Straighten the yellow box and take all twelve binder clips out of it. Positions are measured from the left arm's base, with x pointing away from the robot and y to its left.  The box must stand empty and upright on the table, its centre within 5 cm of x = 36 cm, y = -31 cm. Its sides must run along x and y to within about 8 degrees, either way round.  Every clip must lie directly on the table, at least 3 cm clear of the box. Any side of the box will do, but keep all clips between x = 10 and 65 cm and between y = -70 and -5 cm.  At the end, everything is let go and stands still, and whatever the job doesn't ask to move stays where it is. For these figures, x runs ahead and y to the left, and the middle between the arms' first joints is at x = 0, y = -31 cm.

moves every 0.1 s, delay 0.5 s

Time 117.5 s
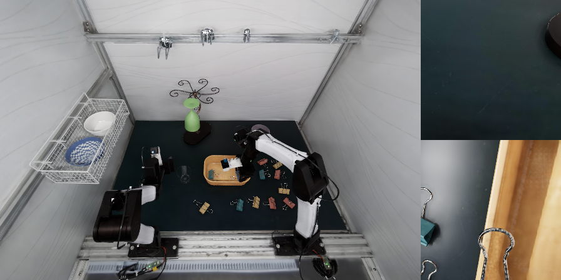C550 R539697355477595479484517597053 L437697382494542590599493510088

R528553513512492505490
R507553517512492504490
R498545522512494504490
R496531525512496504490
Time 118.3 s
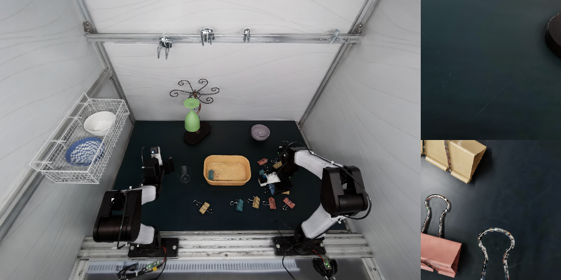C550 R577712345474595483481512598053 L437697382494542590599493510088

R497502514506500504500
R496502512505500503500
R495502512504500503500
R495501510504500503500
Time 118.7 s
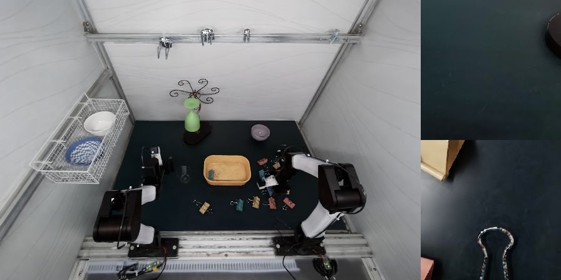C550 R577719347473595487479508598055 L437697382494542590599493510088

R496501507503500503500
R496499506502500503500
R497499502
hold
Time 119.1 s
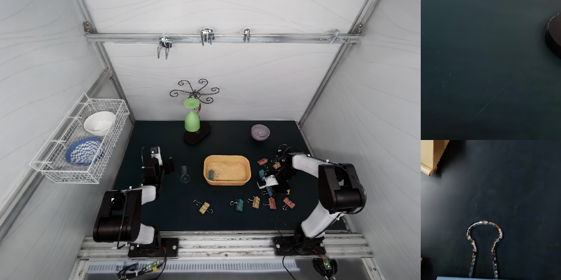C550 R578719349473596490479504598065 L437697382494542590599493510088

hold
hold
hold
hold
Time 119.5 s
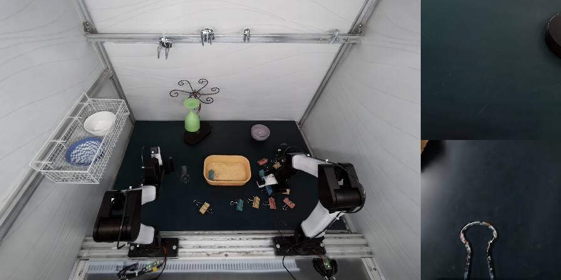C550 R577720351471596493479501598065 L437697382494542590599493510088

R505478498
R509456497
R497431501
R483415502501501500500
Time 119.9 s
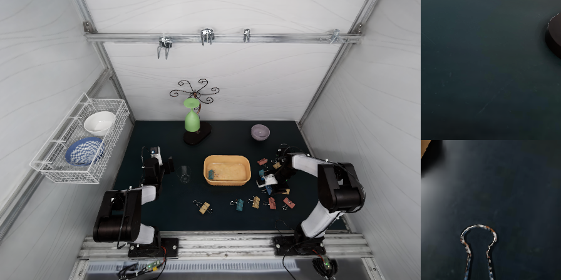C550 R577720351470595493479501598065 L437697382494542590599493510088

R453436506499503500493
R430463506495505501493
R416491508492509501491
R415505516493512500494
R415508522496515500491
